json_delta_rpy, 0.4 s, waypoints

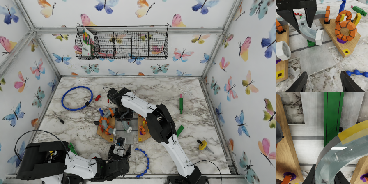R 324 21 57, -2 1 -100, 0 -100 -1, 29. L 171 13 58, 84 -31 -43, -35 -94 0, 60. Camera -122 -60 883, 63 0 -78, 0 -100 0

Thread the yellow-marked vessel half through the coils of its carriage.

{"right": {"position": {"x": 1.1, "y": -2.7, "z": 1.2}, "rotation": {"roll": -0.8, "pitch": 0.4, "yaw": -4.0}, "grip": 0.00}, "left": {"rotation": {"roll": -0.1, "pitch": -0.1, "yaw": 0.0}, "grip": 0.64}}
